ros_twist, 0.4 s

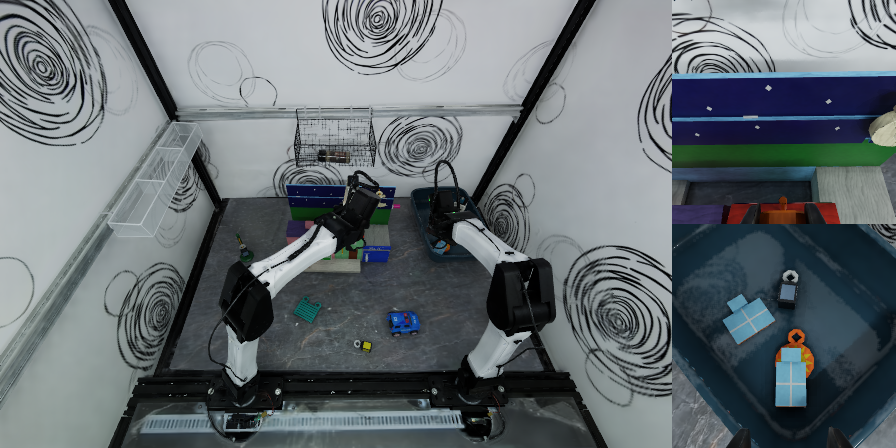R 445 -323 157, 51 -40 -76, -62 -78 0, 40. L 448 5 272, 87 -3 -50, -4 -100 0, 21. Camera -128 55 890, 64 0 -77, -1 -100 0

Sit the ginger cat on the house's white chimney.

right_twist: {linear: {x: 0.000, y: 0.000, z: 0.000}, angular: {x: 0.00, y: 0.00, z: 0.00}}
right_gripper: {position: 0.040}
left_twist: {linear: {x: 0.003, y: -0.003, z: -0.045}, angular: {x: -0.03, y: -0.03, z: 0.01}}
left_gripper: {position: 0.000}
